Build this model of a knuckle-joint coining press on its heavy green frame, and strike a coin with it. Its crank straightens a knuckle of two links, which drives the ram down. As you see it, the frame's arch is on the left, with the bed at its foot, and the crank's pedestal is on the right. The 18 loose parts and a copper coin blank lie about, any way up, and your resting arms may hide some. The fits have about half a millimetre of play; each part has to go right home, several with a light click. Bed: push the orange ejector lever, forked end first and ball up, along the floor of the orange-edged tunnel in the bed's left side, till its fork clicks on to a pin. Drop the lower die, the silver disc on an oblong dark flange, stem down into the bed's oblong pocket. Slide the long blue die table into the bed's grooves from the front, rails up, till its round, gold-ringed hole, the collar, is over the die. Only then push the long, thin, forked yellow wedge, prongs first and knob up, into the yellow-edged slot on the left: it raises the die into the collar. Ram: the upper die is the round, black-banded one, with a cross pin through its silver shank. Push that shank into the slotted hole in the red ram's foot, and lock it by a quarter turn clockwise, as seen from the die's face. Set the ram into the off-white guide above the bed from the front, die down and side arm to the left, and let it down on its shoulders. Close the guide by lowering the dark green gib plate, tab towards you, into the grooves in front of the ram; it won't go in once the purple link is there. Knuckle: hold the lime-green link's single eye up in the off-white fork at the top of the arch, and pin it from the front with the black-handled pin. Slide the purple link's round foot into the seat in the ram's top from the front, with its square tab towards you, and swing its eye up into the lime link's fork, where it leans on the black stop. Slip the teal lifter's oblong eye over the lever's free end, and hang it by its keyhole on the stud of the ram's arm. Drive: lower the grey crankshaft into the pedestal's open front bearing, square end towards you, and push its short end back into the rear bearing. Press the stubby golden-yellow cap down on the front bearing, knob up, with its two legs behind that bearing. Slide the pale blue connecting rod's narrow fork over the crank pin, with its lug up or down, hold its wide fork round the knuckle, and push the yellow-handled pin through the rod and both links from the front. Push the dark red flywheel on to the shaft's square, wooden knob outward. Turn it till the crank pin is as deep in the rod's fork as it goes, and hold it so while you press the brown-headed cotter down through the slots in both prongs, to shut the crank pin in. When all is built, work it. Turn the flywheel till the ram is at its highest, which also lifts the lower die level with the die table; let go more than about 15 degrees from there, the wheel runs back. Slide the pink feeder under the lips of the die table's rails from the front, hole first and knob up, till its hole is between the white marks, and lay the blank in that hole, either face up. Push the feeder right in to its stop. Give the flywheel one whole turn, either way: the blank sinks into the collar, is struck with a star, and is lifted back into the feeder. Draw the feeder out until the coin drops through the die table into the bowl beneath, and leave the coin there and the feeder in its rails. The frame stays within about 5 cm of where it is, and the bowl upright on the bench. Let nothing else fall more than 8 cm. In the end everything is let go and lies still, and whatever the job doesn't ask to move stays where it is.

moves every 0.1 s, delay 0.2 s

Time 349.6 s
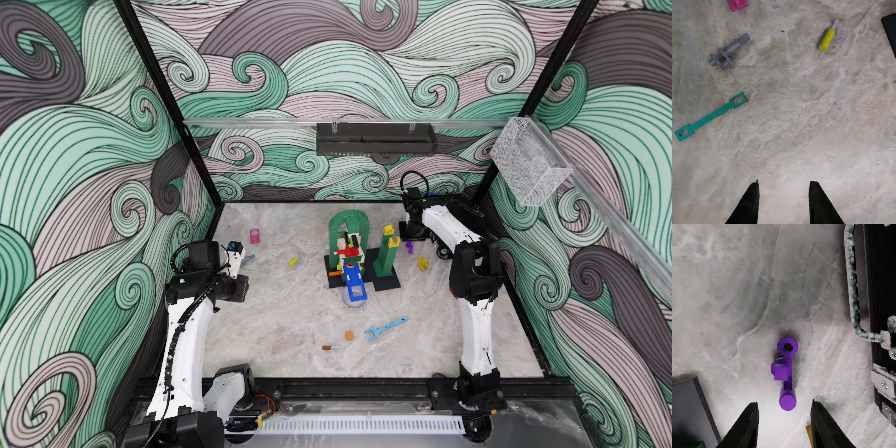C550 R571706405510595529599491494037 L434677339506588547599500486035

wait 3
R500506503
R500511506501500499500
R500516508
R500520507501500498500
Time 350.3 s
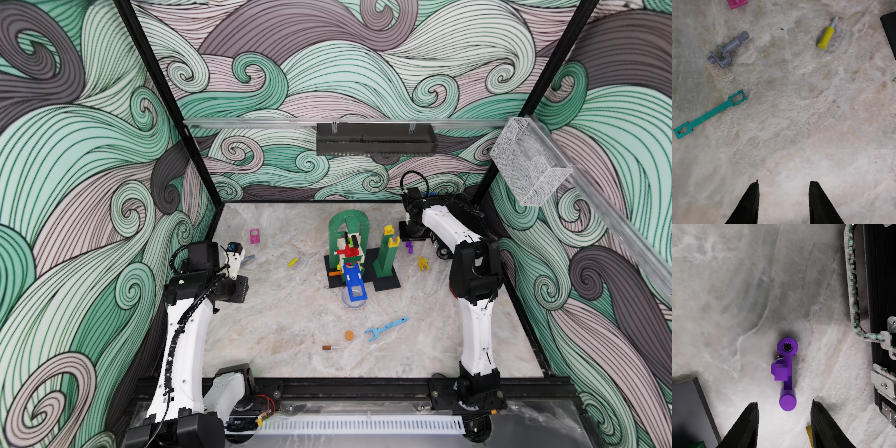C550 R571706405510595530599491494037 L434677339506588547599500487035

R501523505499500497500
R503526503498500497500
R504527502497500497500
R504529501496500497500
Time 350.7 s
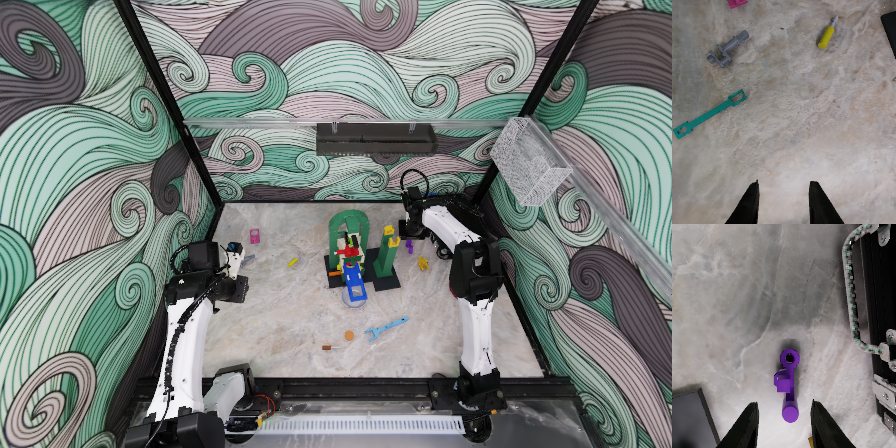C550 R571706408510594534599492493037 L434677339506588547599500487035

R505530500495500497500
R505530500495500497500
R504528499496500498500
R503526500496500498500
